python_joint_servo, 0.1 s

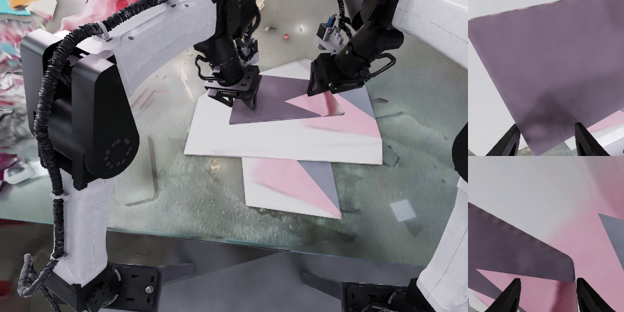R joints 12 128 107 -64 -14 -5, 439 -146 73, 5 27 -96, 30 -92 -24, 55. L joints -26 134 118 -72 15 -9, 396 36 71, -9 -25 -96, -29 -92 27, 54. Camera 71 9 556, 37 7 -93, 7 -100 -5
right.servo_j([0.204, 2.227, 1.873, -1.109, -0.250, -0.085])
right.gripper.move(0.055)
left.servo_j([-0.452, 2.343, 2.056, -1.257, 0.269, -0.149])
left.gripper.move(0.054)

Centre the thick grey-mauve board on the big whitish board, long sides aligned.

right.servo_j([0.176, 2.315, 1.895, -1.185, -0.310, -0.176])
left.servo_j([-0.452, 2.415, 2.067, -1.149, 0.298, -0.189])
left.gripper.move(0.055)
